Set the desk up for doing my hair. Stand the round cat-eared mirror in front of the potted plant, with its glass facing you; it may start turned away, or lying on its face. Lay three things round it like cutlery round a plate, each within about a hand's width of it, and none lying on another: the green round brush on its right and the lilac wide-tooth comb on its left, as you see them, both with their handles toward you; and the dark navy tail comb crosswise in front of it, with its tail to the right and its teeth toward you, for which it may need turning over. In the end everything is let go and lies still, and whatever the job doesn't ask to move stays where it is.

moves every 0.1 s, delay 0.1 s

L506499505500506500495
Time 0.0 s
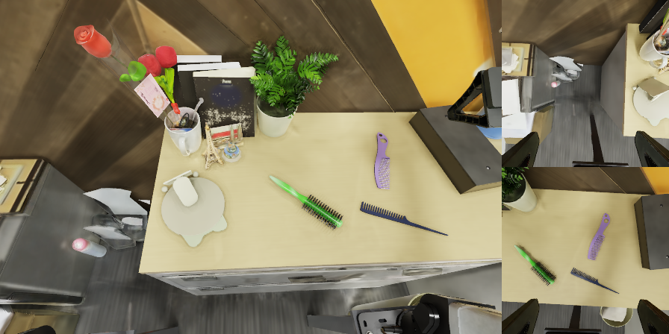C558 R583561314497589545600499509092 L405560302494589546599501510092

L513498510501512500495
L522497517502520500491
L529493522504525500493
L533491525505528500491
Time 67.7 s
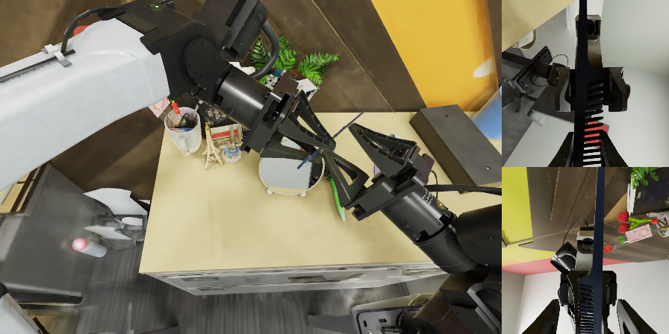C558 R529561301432482571467594493054 L524561295586528457534406507025

R523493489505504495500 L501506501505500500490
R525483495508506492500 L503513502509500501490
R518480497509505493500 L502514502508500501490
R514471502511505490500 L502520502511501502490
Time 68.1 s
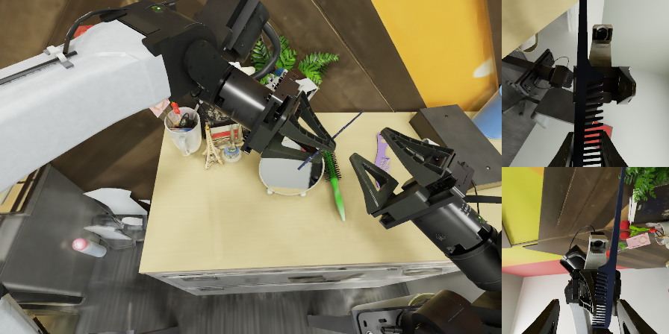C558 R537558298436482574470595498054 L524563295586530458534406503025

R513471510509507485500 L502525503515501503490
R510477511507507487500 L502522503513501502490
R507487518503507484500 L502527503515502503490
R508496526498509480500 L502529504517503504490
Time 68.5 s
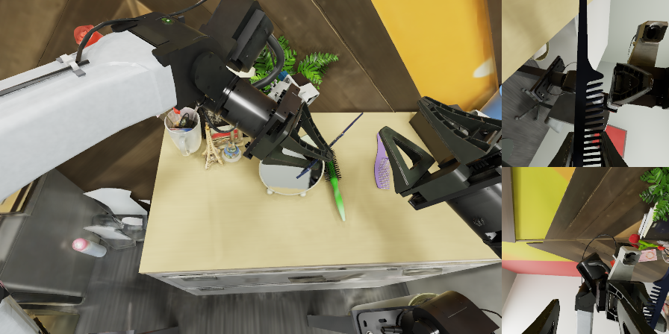C558 R542548301439482578481598508054 L525568296585536461536407492025

R511500535496510478500 L502534504520504505490
R511501536496509477500 L501538505521504505490
R511508536494508477500 L499542505521505506490
R511511535493507476500 L499541506521505507490
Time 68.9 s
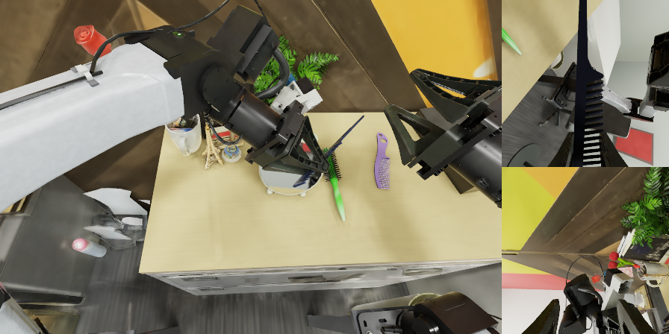C558 R545549312446502584503600499054 L525576296582546466538412473025

R513515535492506477500 L498539506521506507490
R515516534492506477500 L498539506521507507490
R517519533491505477504 L496540506521508508490
R519521533490505477500 L496540506520508508490
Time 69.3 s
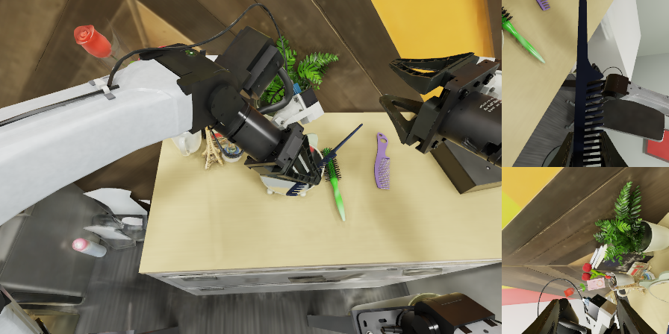C558 R547555323452526584525596484055 L525585297577557472541421453025

R522523533489504477500 L495541505520509508490
R523524531489503477500 L494542505519509509490
R525524529489501477500 L493541504518510510490
R525526528488500477500 L492540505518510510490
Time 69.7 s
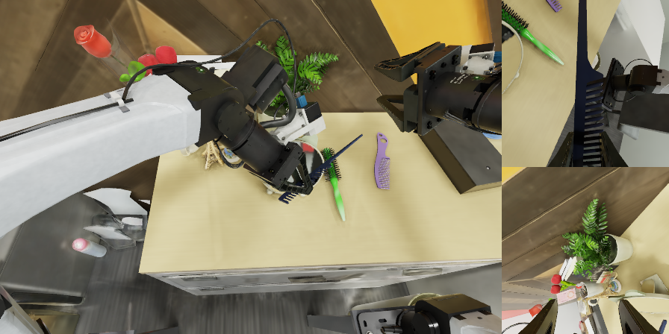C558 R552565334461550577544584467058 L523593298571567478540435435025

R527529526487499477505 L492541505518511510490
R527531524487497478505 L490542504517511511490
R529532521486496479500 L490541504517512511490
R529533519485495480500 L489540504516512512490
